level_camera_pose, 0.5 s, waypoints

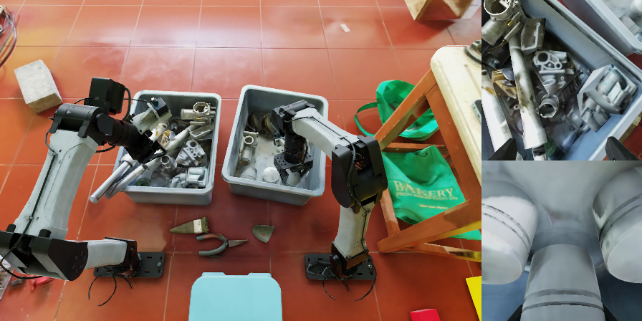R 169 825 379, 7 95 -32, 94 4 34, 55. L -225 652 400, 38 87 32, 63 1 -78, 72. Camera 903, 1 88 47, 100 -1 0
R542706345507595468594504534055 L444663350538587532563501422072

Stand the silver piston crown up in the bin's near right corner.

R545708343513593465593500536015
